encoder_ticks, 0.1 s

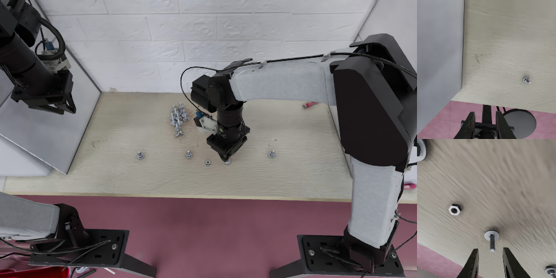R joints 47 116 85 -63 -2 -2, 239 -41 39, -8 -3 -100, 76 -65 -4, 29. L joints 9 82 80 -79 0 0, 263 349 192, 15 2 -99, 15 -99 0, 25. Camera -83 -5 556, 59 3 -81, 3 -100 -2
2586,3371,3019,1328,2023,2023,29,2145,2979,2958,1144,2048,2044,25

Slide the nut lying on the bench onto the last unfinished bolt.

2615,3356,3115,1257,2039,1951,26,2145,2979,2958,1144,2048,2044,26
